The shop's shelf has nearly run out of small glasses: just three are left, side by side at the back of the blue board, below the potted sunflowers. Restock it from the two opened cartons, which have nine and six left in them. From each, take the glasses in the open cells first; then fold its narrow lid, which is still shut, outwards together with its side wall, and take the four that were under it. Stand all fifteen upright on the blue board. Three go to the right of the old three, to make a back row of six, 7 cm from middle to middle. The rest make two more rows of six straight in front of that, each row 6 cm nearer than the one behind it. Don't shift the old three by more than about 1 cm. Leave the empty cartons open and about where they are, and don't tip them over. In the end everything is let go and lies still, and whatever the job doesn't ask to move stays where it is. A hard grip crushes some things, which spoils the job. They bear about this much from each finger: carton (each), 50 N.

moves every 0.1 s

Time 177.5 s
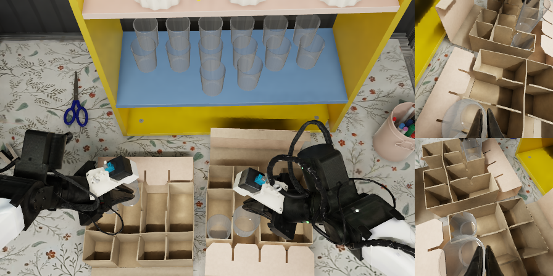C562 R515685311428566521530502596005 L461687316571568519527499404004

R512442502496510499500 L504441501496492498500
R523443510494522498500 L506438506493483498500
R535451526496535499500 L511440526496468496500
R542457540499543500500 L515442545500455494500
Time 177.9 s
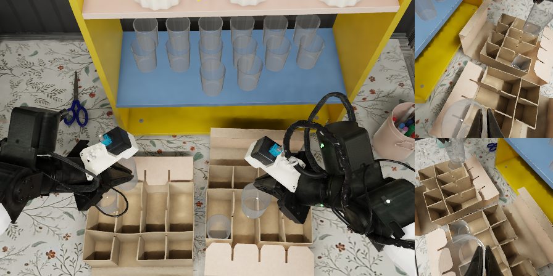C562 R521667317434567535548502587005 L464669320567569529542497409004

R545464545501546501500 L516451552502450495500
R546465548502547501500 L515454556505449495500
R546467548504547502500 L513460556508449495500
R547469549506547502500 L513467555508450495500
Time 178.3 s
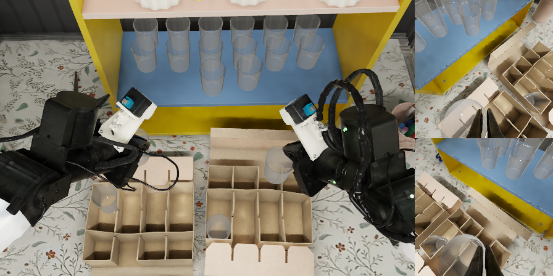C562 R534659330456568559581501558005 L472661331547570553575499434004

R548477549506548502500 L513474552509451495500
R548480550507548502500 L513475551510451495500
R548480550509548502500 L512478549511452495500
R548479550510548502500 L512481547510452495500
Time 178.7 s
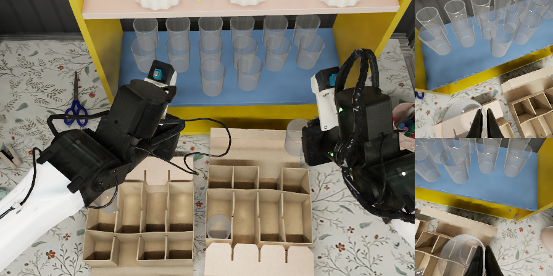C562 R546660342487569571598500519005 L480659344521569570595502470004

R548480552511548501500 L511489549508457497500
R547481555511547501500 L510496552506461498500
R530487559511534501500 L509501554505477498500
R514491561510520501500 L509503553505491497500
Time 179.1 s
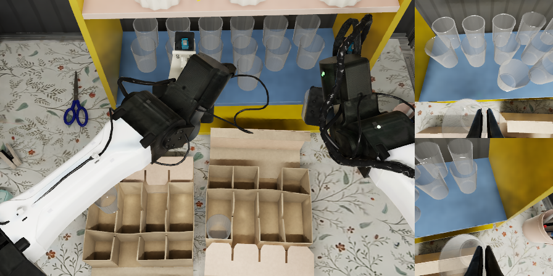C562 R556662359516568572598497481004 L488661360499567575600503498004

R503494555509509501500 L502502545504497498500
R500493550509503501500 L497498543505498497500
R503490540509502501500 L499496538505499497500
R506490534507501501500 L502497531505501497500
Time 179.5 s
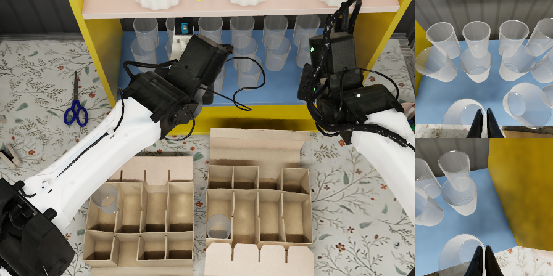C562 R556665371519567572597498476005 L487664370496567574600503502004

R505494524506501500500 L504498523505501497500
R504497517504500500500 L504499517505500497500
R502497510504500499500 L504497513504500497500
R501497507 L504497511504500497500
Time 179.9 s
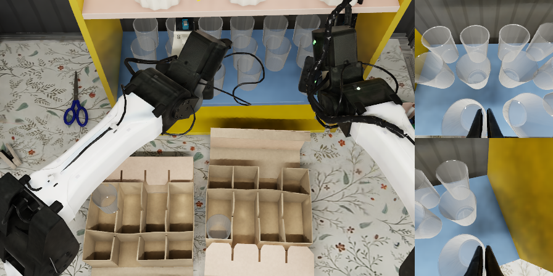C562 R558665376519565573597500475005 L487665374497566575600503502004

R502497506 L503497510503500498500
R502497505 L502497509503500498500
R502497505 L502497509503500498500
R502497505 L502497509503500498500
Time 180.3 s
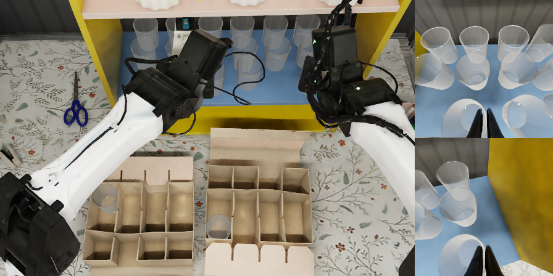C562 R558665376519565574597500475005 L487665374497565576600502502004

R502497504 L502497508503500498500
R502498503 L502497506
R502498502 L501498503
R502498501 L501498501
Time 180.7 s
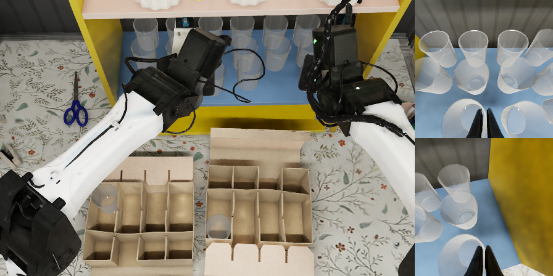C562 R558664377519563575597500476005 L488665376498564577600501502004

hold
hold
hold
hold
